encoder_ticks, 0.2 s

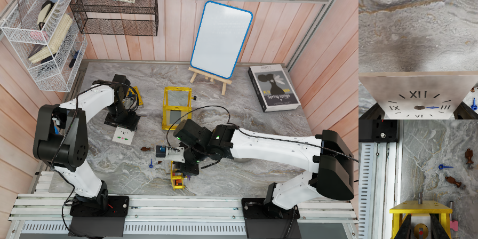R joints 66 86 60 -36 -15 -21, 107 40 133, -6 52 -85, 100 2 -6, 20. L joints -10 96 66 -57 3 6, 295 245 74, 3 -6 -100, -27 -96 5, 80. Camera -151 41 839, 54 -2 -84, 1 -100 2
2795,3021,2730,1633,1879,1810,20,1938,3146,2795,1400,2082,2113,80

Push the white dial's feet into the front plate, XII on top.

2703,3000,2786,1577,1813,1683,0,1873,2829,2594,1563,2264,2171,39
